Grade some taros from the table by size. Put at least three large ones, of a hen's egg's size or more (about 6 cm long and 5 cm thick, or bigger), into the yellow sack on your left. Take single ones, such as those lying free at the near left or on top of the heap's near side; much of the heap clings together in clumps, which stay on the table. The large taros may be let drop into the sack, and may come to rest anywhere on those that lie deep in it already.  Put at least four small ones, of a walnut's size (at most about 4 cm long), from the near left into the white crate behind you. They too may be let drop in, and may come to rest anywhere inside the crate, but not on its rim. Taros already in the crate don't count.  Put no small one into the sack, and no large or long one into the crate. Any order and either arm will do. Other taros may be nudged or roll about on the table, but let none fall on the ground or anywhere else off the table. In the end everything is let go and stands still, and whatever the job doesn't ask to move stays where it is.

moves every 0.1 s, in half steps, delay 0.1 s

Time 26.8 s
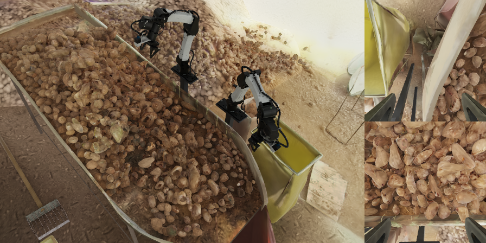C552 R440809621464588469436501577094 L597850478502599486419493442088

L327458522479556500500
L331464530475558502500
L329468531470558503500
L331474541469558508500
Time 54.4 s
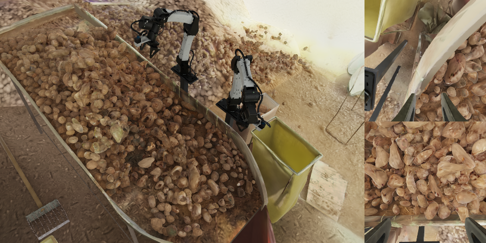C552 R440809621464588469436501577094 L577850508496600493452492413035

L342532532492522512500
L370566533495516512500
L397582524495510512500
L431584512492504512500
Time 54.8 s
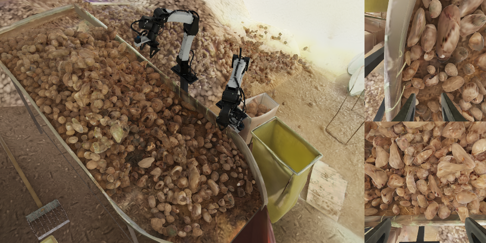C552 R440809621464588469436501577094 L553857513493600494439491422035

L452582503492500512500
L467566498494500510500
L476550497495502509500
L480526499495502509500
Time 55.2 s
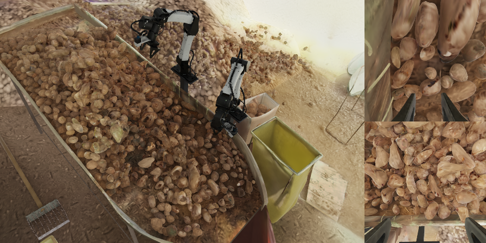C552 R440809621464588469436501577094 L548869514492599492439489421035

L483512501496502507500
L485508508499504507500
L487506512502504504500
L490508515502504504500
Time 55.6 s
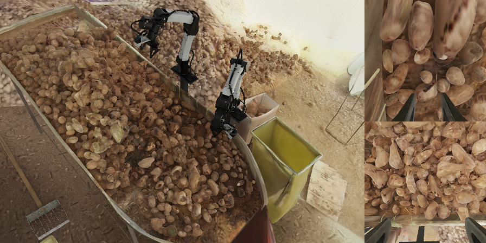C552 R440809621464588469436501577094 L547871513490599489440486421035

L491508516505504504500
L494506513
L495500509
L496498507
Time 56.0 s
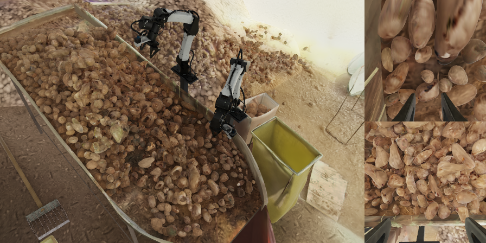C552 R440809621464588469436501577094 L546872514489599490439486422035

L499498504
hold
hold
hold
